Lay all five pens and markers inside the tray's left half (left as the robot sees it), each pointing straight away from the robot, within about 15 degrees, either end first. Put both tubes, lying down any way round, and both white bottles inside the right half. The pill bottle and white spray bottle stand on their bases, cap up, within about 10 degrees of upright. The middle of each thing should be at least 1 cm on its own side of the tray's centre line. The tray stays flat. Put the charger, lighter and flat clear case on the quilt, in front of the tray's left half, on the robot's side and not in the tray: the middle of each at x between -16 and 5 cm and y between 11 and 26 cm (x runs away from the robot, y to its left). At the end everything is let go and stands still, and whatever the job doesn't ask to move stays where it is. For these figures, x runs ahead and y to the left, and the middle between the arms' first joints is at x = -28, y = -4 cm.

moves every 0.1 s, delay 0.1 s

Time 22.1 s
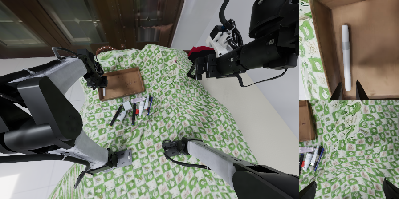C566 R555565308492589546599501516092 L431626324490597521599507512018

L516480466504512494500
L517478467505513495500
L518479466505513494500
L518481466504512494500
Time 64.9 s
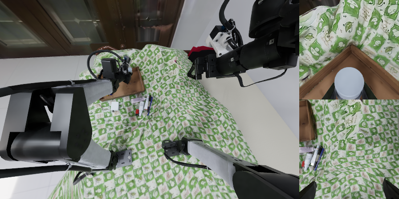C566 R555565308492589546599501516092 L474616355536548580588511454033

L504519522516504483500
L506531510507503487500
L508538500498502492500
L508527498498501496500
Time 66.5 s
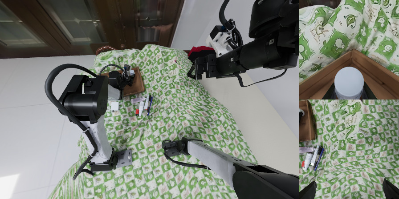C566 R555565308492589546599501516092 L476629362542526587589507455033

L503520495495500500500
L504520495495501500500
L504520495494501500500
L504520495494500500500
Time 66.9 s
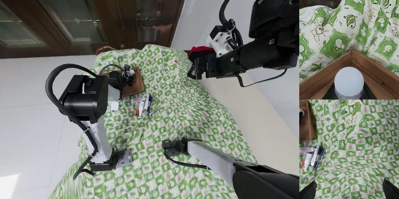C566 R555565308492589546599501516092 L476629362542525587589507455033

L504519495494500500500
L502510498497500500528
L501500500500500500528
L496487502503500500515
L492473504506500500500
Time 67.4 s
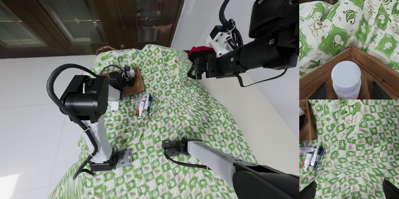C566 R555565308492589546599501516092 L476631361542527587589506454060

L489465493506501501500
L485456482506502502500
L491453472505501503500
L499455467504500505500
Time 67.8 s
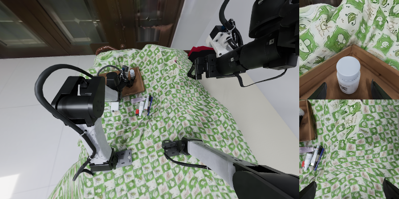C566 R555565308492589546599501516092 L473625356542527587589506455060

L506466471502501505500
L510475471497498508500
L516482470493496511500
L516480477497496510500
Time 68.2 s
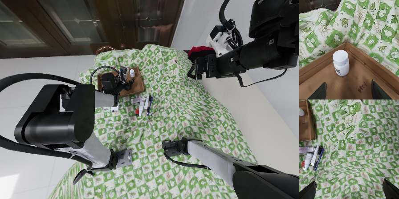C566 R555565308492589546599501516092 L476623343540539583589505455060

L513477479497495510500
L510485474492492510500
L508485479495493508500
L511475483497492508500
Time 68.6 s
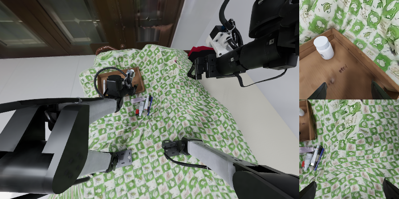C566 R555565308492589546599501516092 L483621333534551579590508456060

L513475480493490508500
L512473486496492506500
L511469489498491504500
L511473485495490504500
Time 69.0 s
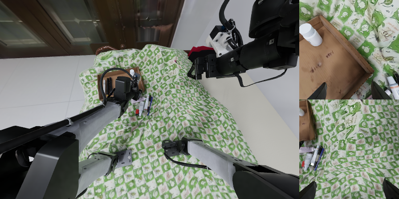C566 R555565308492589546599501516092 L487621324525565571591509460060

L511475488497491503500
L513472489497491502500
L514474484494489502500
L513474489497491501500
